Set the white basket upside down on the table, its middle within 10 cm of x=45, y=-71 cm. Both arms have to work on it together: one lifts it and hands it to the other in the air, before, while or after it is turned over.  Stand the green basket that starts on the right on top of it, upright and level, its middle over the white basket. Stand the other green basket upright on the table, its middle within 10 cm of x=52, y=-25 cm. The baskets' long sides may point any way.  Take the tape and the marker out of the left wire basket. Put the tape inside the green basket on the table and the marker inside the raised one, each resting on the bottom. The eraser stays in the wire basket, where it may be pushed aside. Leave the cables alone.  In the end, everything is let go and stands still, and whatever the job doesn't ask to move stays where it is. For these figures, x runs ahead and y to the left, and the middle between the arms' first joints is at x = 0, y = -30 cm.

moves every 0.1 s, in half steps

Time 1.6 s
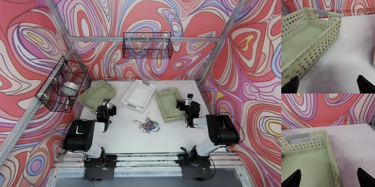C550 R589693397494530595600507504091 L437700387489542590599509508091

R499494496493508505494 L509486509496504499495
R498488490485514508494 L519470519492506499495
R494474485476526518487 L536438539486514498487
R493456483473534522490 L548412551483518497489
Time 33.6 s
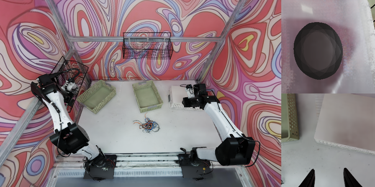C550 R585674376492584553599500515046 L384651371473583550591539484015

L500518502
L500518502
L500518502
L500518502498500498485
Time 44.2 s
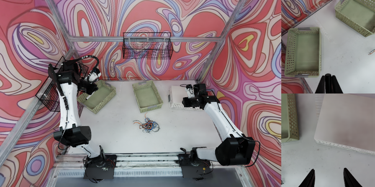C550 R585674376492584553599500515046 L437639380525582551585507447010

L617546579499466480500
L619546579502474488500
L621554574503484493500
L623558574504490497500
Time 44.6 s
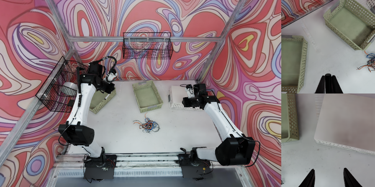C550 R585674376492584553599500515046 L460648388529582550587499450010

L623570578502492502500
L628584579499494504500
L627588575497496505500
L626586572499498504500
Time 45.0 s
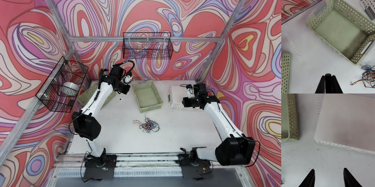C550 R585674376492584553599500515046 L483662395530584544584498446010

L626578572501498504500
L629570573503498504500
L632564579507498503500
L632566581509498503500
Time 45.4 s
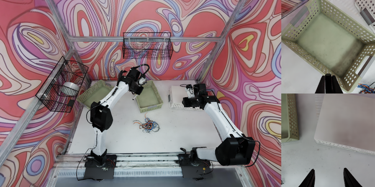C550 R585674376492584553599500515046 L505675405532585541581498442010

L610582572507498503500
L591596563505498503500
L551608545499498506500
L532612534497496509500
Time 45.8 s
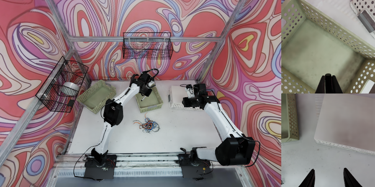C550 R585674376492584553599500515046 L520690411532586539579498439010

L516608528497494509500
L514608526499494508500
L507602519497494509500
L500596512497496509500
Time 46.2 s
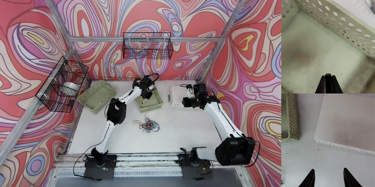C550 R585674376492584553599500515046 L521704414530588537580498440010

L494584499496496511500
L489574492494496511500
L491556495495496509500
L494544499497496509500
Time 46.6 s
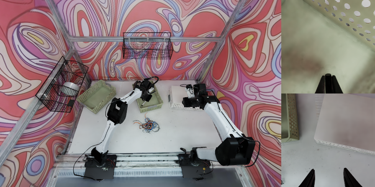C550 R585674376492584553599500515046 L521710412529589535580498440010

L496536501499496508517
L496534501499496508517
L496534501497496509511
L496534499497496509500
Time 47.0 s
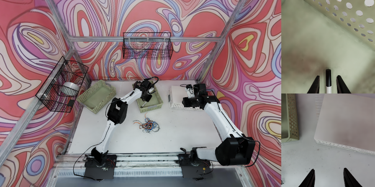C550 R585674376492584553599500515046 L520712413528590535580499440026

L496530499497496507500
L498514500
L500500500
L500496502
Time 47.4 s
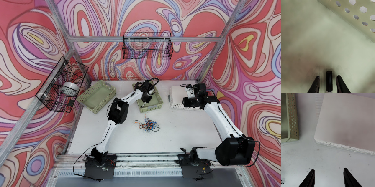C550 R585674376492584553599500515046 L520715412525591534581500441026

L500496502
L502496502
L502496502
L502496500
hold
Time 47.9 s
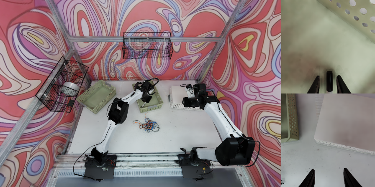C550 R585674376492584553599500515046 L520715413525590535581500441026

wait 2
L500462500
L500428500
L487378496
L471352484
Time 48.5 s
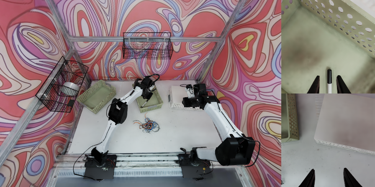C550 R585674376492584553599500515046 L521702415527589538581500441026

L437350469493500505500
L413348461493500507500
L366392458491500509500
L336418461495500509500
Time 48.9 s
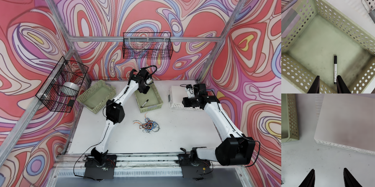C550 R585674376492584553599500515046 L509684413524590536582501443026

R476506526498498500500 L318446463499500508507
R452510554494494503500 L322460477507502505507
R419516591491492505500 L332472489514504502508
R403516616491492507500 L339480495516508502500
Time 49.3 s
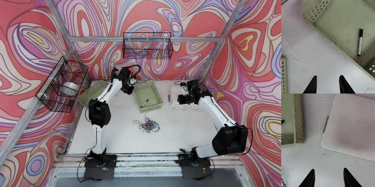C550 R576676385488587548598502521046 L478682407517592534585503448035

R392516626491492509500 L342478496518508501506
R390516626490492512500 L342474498519510503500
R395518617488494512500 L344474496519510503506
R395522607484492513500 L343476492519510503500
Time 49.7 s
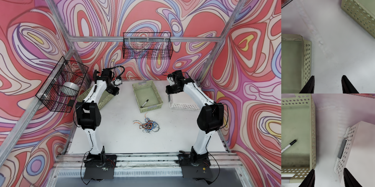C550 R557679409482587545596506527046 L449682407514591538587507451043

R403536582483494511500 L366496496516512502500
R412548560483496509500 L389514501514514502500
R433554527484500504500 L431520509512516500500
R450548514486502504500 L459524512510514498500
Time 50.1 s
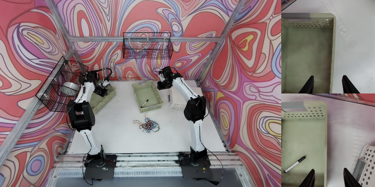C550 R543685421478588542595509531046 L429684407512590542587511451044

R474532500488502504500 L488520512506514497500
R490514500492504503500 L499520506503510495500
R499506496494504503500 L504516499501508496500
R499504496494504503500 L502510498501506496500
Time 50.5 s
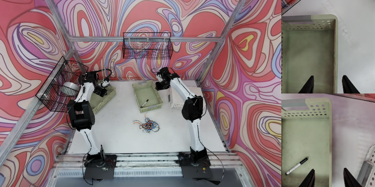C550 R541687422478589540595510530046 L428686409513589543585512449044

R499506496 L501508496501506496500
R499506496 L501506496499506496500
R499508496 L501506496
R501510496 L502502498
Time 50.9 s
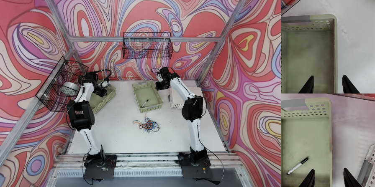C550 R541687422478589539595511529046 L428687408515589543584512447044

R500508498 L502504498
L502504498
L500504498
L500504498
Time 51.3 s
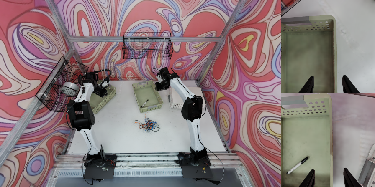C550 R541688421477590538595512528046 L429687408516589543584511446044

L500504498
L500504498
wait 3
R498506500508500501500 L506524501500498500495
R494516501513500504500 L511548504500498500495
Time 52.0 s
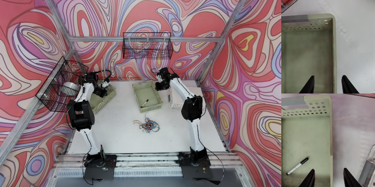C550 R541691421477590538595512528046 L429689408516589542584510446041

R494532501517500505492 L511564506
R491520507526500508492 L508562515
R486508516530500508500 L505554521509498503500
R485504523530500508500 L504550524510498502500
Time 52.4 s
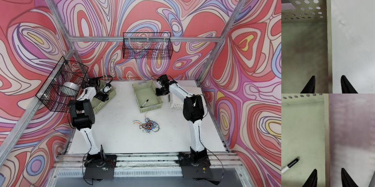C550 R541704419477589538595512528038 L429701406517590539584508446039

R485500523525500506490 L502536524510498502489
R489500518521502505490 L501528522510498502489
R492486513517502503488 L501510522510498502488
R494478511514502502493 L501500518509498503493
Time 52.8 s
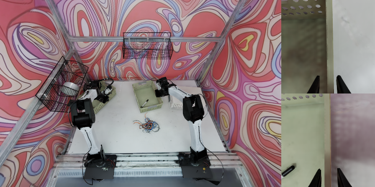C550 R540708421475587543595513529024 L429707407517590541584509446024

R495474507512500502500 L502494516507498503500
R496476503508500501500 L504494514506498501500
R498478498508500501500 L504494512
R498480498506500499500 L504494512
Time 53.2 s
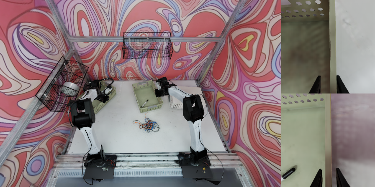C550 R540708421475586545595513529023 L429707408516589542584510447022

R498480498506500499494 L503496508502498502495
R498476502506500501494 L503496504502498502495
R500478502 L498498502
R502488502 L496498503
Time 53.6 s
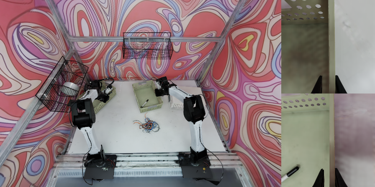C550 R539704421474584547595512530017 L430706408516589543584510447018

L496498501
R502510500
R502510498498500498495 L498498500500500502494
R502508500498502498495 L500498500500500500494
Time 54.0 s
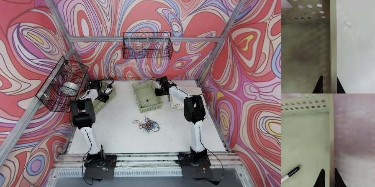C550 R540704421474584548595512530014 L430706409515589543584511448014

R502508500
R502508498
R500508498
R500508498
